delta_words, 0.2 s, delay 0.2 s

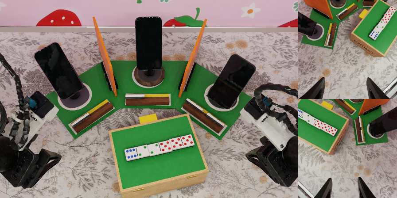R 210 549 226, -34 84 41, 74 -3 68, 44. L -204 544 227, 37 82 44, 77 0 -64, 68. Camera 759, 0 85 53, 100 0 0

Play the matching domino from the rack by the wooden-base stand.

R right 6 up 5 away 1 tipaway 1 cw 3 tipleft 3 open 1 L right 0 open 1
